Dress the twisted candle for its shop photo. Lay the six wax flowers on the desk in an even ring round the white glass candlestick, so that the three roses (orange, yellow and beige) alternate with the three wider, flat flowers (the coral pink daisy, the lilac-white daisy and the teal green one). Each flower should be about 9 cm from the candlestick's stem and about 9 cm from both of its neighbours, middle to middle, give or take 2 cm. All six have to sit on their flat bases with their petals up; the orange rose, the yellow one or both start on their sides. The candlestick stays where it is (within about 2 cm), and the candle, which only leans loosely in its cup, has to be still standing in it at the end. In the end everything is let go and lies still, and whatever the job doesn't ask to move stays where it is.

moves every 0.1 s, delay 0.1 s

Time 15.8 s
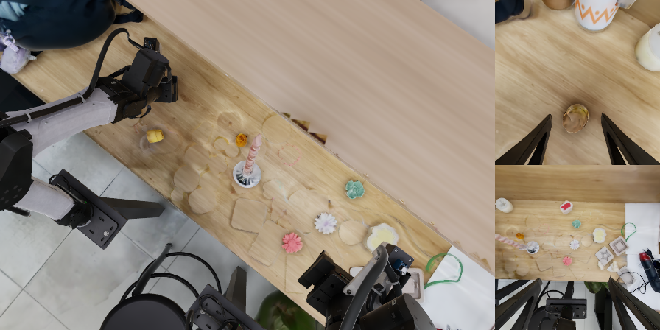C582 R546646226529588538580500440092 L448715337507584554599499489067

L498521491495502502500
L497520491494502502500
L496521490494502503500
L496521489494502503500
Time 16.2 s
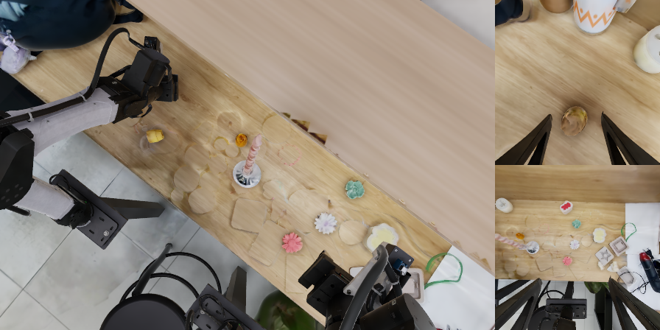C582 R546646226529588538580500440092 L448715337507583555599498489067

L496521489494502503500
L496518490494502502500
L497513492496501502500
L499506495
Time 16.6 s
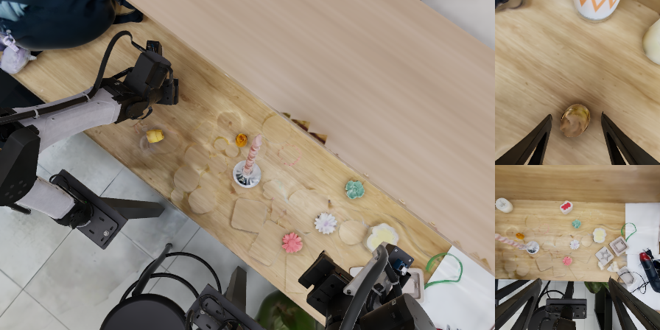C582 R546646226529588538580500440092 L448719336506586551599500488067

L499503497
L499502498
L500501498
hold
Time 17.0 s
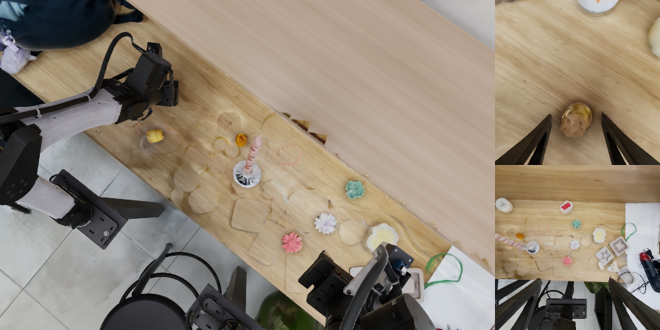C582 R546646226529588538580500440092 L447720335506586550599500488067

hold
hold
L500500500500500500460
L499501500500500500460
L499501500500500500460
